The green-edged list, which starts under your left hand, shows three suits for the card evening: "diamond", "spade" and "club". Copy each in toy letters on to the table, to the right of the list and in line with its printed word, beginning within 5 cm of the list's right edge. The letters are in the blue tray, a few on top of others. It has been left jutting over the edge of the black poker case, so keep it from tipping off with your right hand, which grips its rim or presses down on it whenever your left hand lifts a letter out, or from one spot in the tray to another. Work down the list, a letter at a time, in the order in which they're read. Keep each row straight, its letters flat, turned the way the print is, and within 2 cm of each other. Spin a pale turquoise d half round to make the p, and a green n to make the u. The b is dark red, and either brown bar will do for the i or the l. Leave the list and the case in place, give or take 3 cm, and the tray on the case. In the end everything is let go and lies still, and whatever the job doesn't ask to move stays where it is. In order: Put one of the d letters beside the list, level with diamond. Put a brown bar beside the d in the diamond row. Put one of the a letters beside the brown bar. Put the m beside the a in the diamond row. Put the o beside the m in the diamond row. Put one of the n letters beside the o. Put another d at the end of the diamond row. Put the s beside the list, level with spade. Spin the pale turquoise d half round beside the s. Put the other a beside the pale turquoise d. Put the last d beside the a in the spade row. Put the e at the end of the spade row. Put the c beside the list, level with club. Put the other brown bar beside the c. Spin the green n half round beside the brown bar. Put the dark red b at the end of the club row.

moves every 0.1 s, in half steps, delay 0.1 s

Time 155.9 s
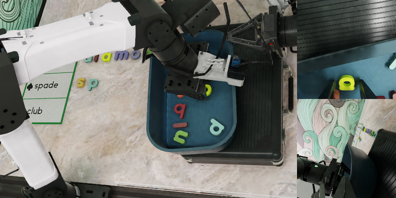C556 R478663364401503516506597523000 L462679346515599495472500404038

hold
L502500502
hold
hold
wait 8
L500502500500498500482
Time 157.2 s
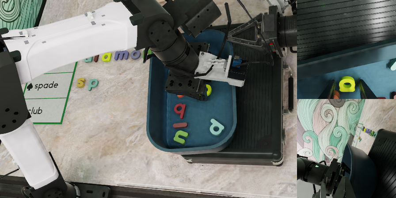C556 R478663364401503516506597523000 L463679346515599495472499404038

L500502500500498500482
L498502498498500500490
hold
L500482500501500496500
L502464502505500491500
L502446500505496491507
L500430500505492491500
L500414500505478491500
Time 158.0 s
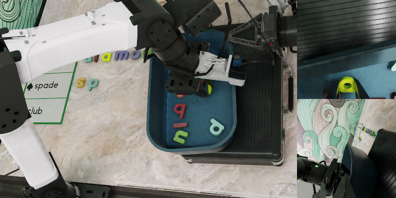C556 R478663364401503516506597523000 L463679346515599495473499404024

L500406500505466493500
L496406499505456495500
L489412498504450497500
L480416501504444497500
L470418505504442497500
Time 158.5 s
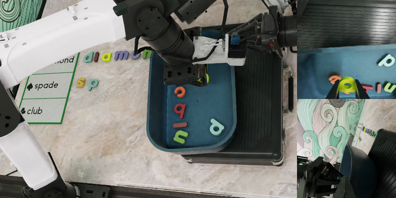C556 R478663364401503516506597523000 L464668346517598500494501400024

L461424509504440497500
L455428512504442497500
L448438519504440497500
L445446524504440497500
L440454529506438497500
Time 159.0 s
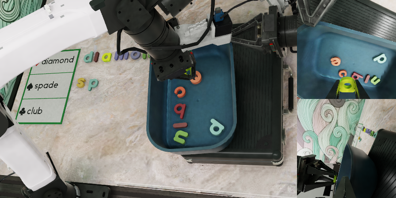C556 R478663364401503516506597523000 L459660348515599504527500404024

L438462527506440497500
L435472523506440497500
L433478522504442499500
L435480521504442499500
L437480523504442497500
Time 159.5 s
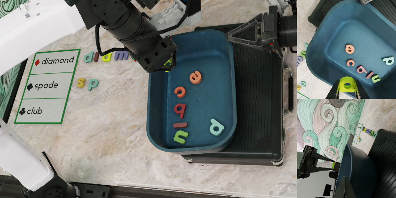C556 R478663364401503516506597523000 L450657353512599509559500419024

L435480523504440497500
L433480522506440499500
L435480521506442499500
L434482519506442499500
L435484521506442499500
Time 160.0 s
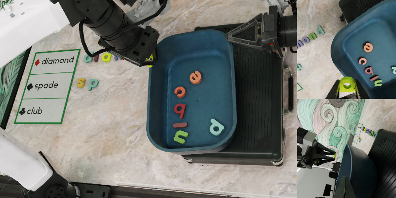C556 R478663364401503516506597523000 L440657358508599512583500444024

L433488522504442499500
L434492519504442501500
L434496519506442501500
L436500517506442501500
L436500517508442501500
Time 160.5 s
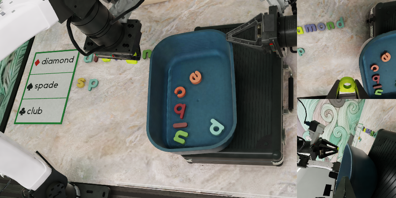C556 R478663364401503516506597523000 L430659362503599513597500476024

L441502522508442499500
L445504524510442498500
L447506523510442498500
L447510521510442500500
L447510521510442500500
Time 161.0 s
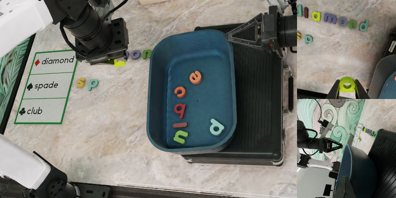C556 R478663364401503516506597523000 L421663365497599512599501510024

L449514521510440500500
L449516521510442500500
L451520521510442500500
L451522521511442502500
L453524520509442503500
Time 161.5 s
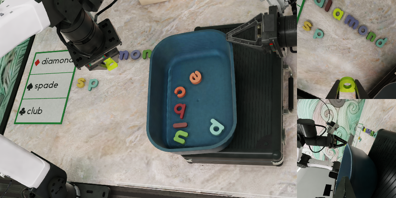C556 R478663364401503516506597523000 L412669368494599511590501544024

L453528520509442503500
L451532521507440503500
L450532519507440505500
L452532518507442505500
L454532518507442505500
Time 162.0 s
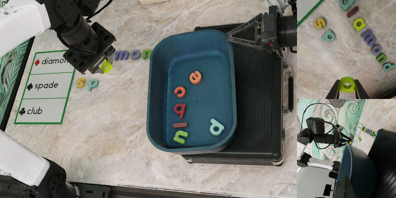C556 R478663364401503516506597523000 L405676372490599510569500572024

L454534516505442505500
L456536514505442505500
L459538511505442505500
L466526506505458505500
L472522505505462505500
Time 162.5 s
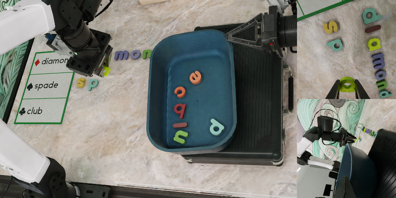C556 R478663364401503516506597523000 L399684375488599506541499591024

L474520504505464505500
L474522502503466506500
L475518498503472506500
L477514498503478508500
L481512497503482508500
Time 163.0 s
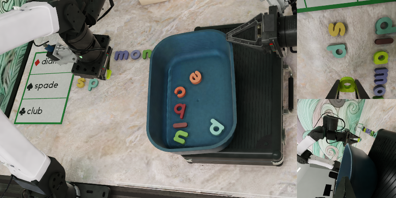C556 R478663364401503516506597523000 L398689376487599505524498597024

L481514497501484508500
L481516495501486508500
L481514493501488506500
L481506493501490506500
L481500495501494508500
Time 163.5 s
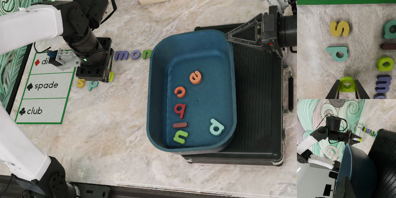C556 R478663364401503516506597523000 L398692376487599505516497599024

L481498495499496508500
L481498493499496508500
L481496493499496508500
L481494493499498506500
L483494493499498506500
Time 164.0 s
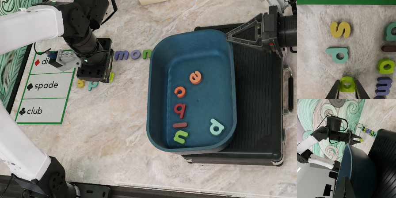C556 R478663364401503516506597523000 L397693376486599505515497599024

L486494492
L493494493
L497494496
L500494498
L502494500
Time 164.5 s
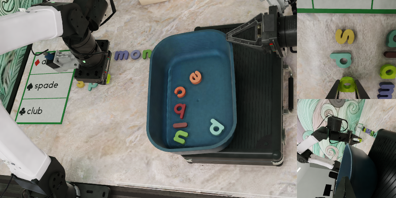C556 R478663364401503516506597523000 L395693375483598504514499599024

L502496502
hold
hold
hold
L500506498500492500500
L498514498498482500500
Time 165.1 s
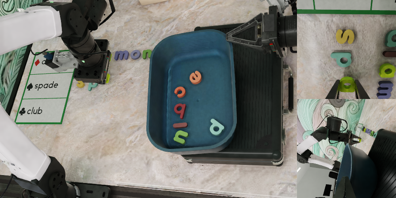C556 R478663364401503516506597523000 L395692375483598504514498599024

L497518496496484501500
L497522494494488501500
L497522494494494501500
L497522494494496501500
L497518494494498501500
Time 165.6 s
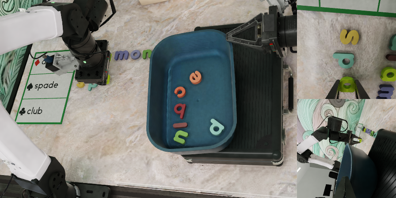C556 R478663364401503516506597523000 L395693375483598503508498600024

L497518496494498501500
L497518496
L497516496
L500516498496498501514
L500512498496498501514
L500508500498498500509
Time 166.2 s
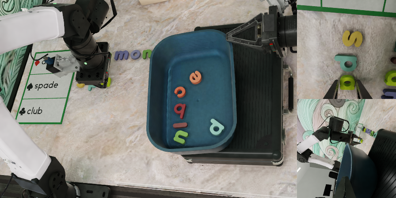C556 R478663364401503516506597523000 L394695374482598501507500600032

hold
L504480511510500496500
L507462517515500493500
L513434514515500493500
L516410507513500496500
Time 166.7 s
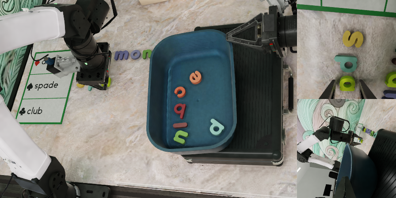C556 R478663364401503516506597523000 L394694374482598502506499600036

L533390490507504495500
L546378474503508493500
L563374453498518490500
L568374437494524487500
L573382427491528483500
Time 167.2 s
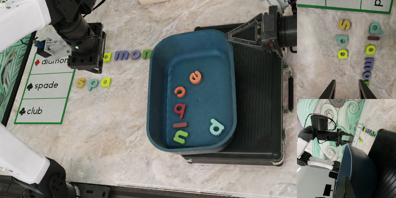C556 R478663364401503516506597523000 L402675374487599509511492599036

L578388422489530482500
L575410420487528482500
L572428425487526484500
L567442428487522486500
L571454429489522486500
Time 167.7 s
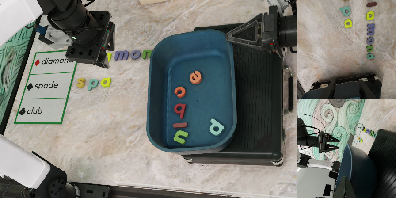C556 R478663364401503516506597523000 L417658364497600507528494596036

L575462430491522483500
L576470432493520483500
L578476434493520483500
L580478437493520483500
L583480439493520483500
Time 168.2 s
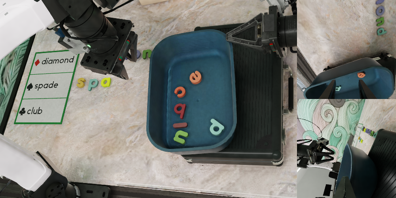C556 R478663364401503516506597523000 L431655352504600502542497591036

L583484439491518483500
L585488441489518484500
L587488442491518483500
L589488442491520481500
L589488440491522481500
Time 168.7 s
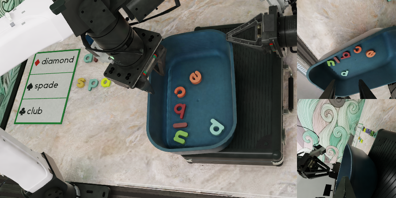C556 R478663364401503516506597523000 L445654341509600496554498584036

L587488442489520482500
L586500445489524482500
L586512445486526480500
L564510457489522484500
L551528467489518484500
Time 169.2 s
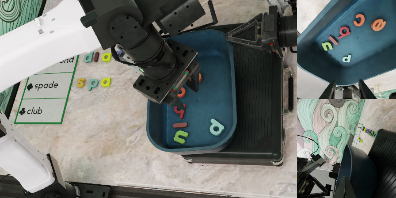C556 R478663364401503516506597523000 L460657332514598489564499577036

L540542475491518485500
L532548476494516487500
L526550477494514491500
L526542483496512489500
L522536486498510490500
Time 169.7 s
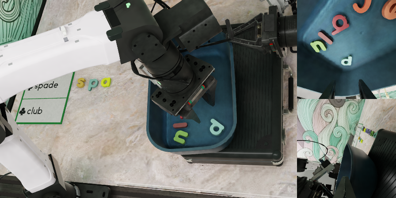C556 R478663364401503516506597523000 L463666329516597485568500573036

L518532487498508490500
L518526489499508492500
L516520487499508492500
L516516487497508492500
L514516485497508492500
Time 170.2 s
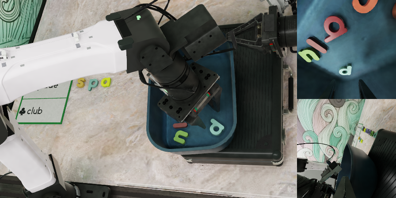C556 R478663364401503516506597523000 L464673329518597485569499573036

L512516486497508494500
L512518486497508494500
L512512486497508494500
L510506486497508494500
L510500486497508494500
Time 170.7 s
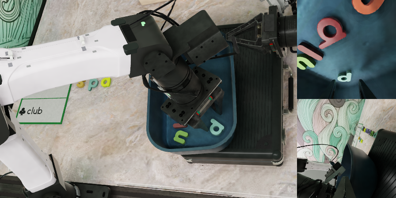C556 R478663364401503516506597523000 L465676329518597485569498573036

L508500486497508496500
L507500484497508496500
L507500484497508496500
L506500487495506497500
L505500491
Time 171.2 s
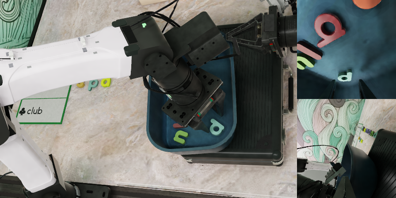C556 R478663364401503516506597523000 L465676328519597484570498571037

L501500496
hold
hold
hold
hold
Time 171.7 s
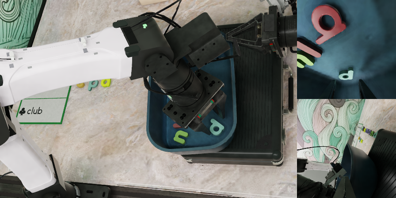C556 R478663364401503516506597523000 L466676327519596482571499570037

L500506498500498502500
L501514496499496504500
L501518496499498506500
L499518496499498506500
L500512500499496504500
L500506502
hold
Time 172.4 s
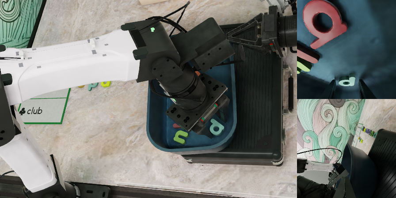C556 R478663364401503516506597523000 L466679326517597481572501570037

L498502502
hold
L498502500
hold
hold
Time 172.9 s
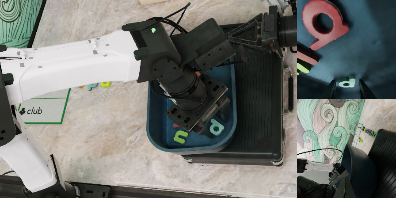C556 R478663364401503516506597523000 L466679326517597481571501570037

hold
hold
hold
hold
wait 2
L500500500500500502484
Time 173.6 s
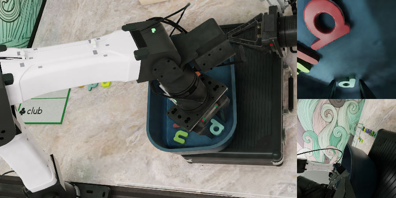C556 R478663364401503516506597523000 L466679326517597481570501571037

L500500500500502502484
L500500500500500502491
hold
L502480500501502496500
L504462501504502489500
L504434501504504489500
L502406502505506491500
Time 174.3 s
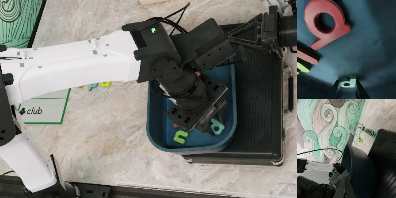C556 R478663364401503516506597523000 L466679326517597481570501571024

L497380507505514491500
L488370510503524493500
L457390522502532498500
L435412534500536502500
L414446545501534504500
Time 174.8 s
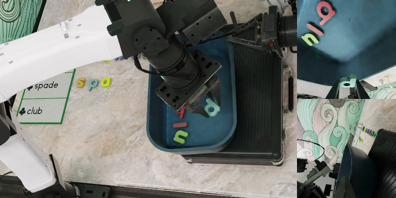C556 R478663364401503516506597523000 L466661329519597482577497564024

L411462548500534502500
L418468543500534498500
L422472544499534496500
L422476544501534496500
L423478548501534494500
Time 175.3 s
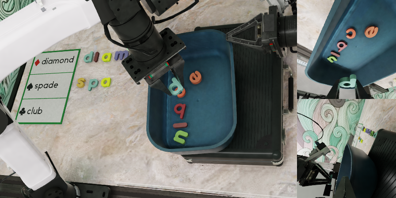C556 R478663364401503516506597523000 L451657340512597478585501552024

L444478530503526493500
L445480532503526493500
L439480535503528495500
L427482547503530495500
L443482536503522495500
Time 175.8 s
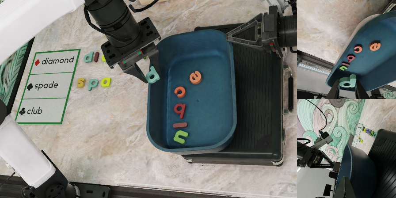C556 R478663364401503516506597523000 L440657348510596475591501541024

L446490538506526497500
L444500542506528497500
L434508554506530497500
L427524559506528499500
L432538554504532501500
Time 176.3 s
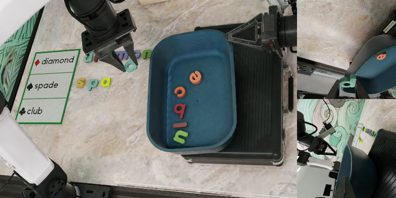C556 R478663364401503516506597523000 L429658357509596475595499531024

L436548550504534501500
L441560549504534501500
L443566548506532499500
L446568550508532499500
L464546539508526499500
